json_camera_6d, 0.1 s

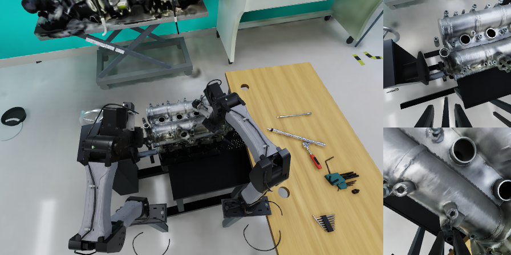R 85 -13 895, -14 26 95, 62 -72 29, 12. L -207 24 751, 6 -10 99, 100 4 -5, 26. Camera 981, -2 -51 -86
{"right": {"position": [0.085, -0.013, 0.895], "rotation": [-0.769, -0.636, 0.066, 0.625, -0.725, 0.290], "gripper": 0.012}, "left": {"position": [-0.207, 0.024, 0.751], "rotation": [0.037, -0.994, -0.103, 0.998, 0.043, -0.053], "gripper": 0.026}}

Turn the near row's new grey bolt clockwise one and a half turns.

{"right": {"position": [0.085, -0.009, 0.898], "rotation": [-0.290, -0.931, 0.222, 0.946, -0.245, 0.210], "gripper": 0.007}, "left": {"position": [-0.207, 0.024, 0.751], "rotation": [0.037, -0.994, -0.104, 0.998, 0.043, -0.053], "gripper": 0.027}}
